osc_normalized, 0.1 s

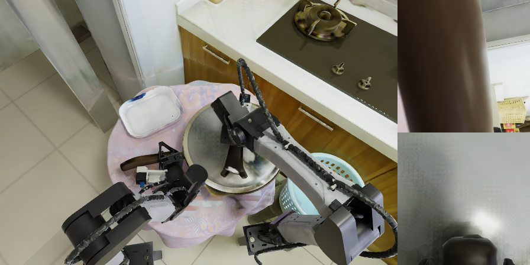R 294 -162 154, 36 -13 -92, -32 -95 1, 57. L 308 79 96, 93 34 -16, 23 -19 95, 47. Camera 2 -6 843, 42 -5 -91, -15 -99 -1

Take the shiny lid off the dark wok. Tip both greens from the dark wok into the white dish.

[0.000, 0.000, 0.000, 0.000, 0.000, 0.000, 0.67, 0.000, 0.000, 0.003, -0.001, -0.005, 0.000, 0.95]
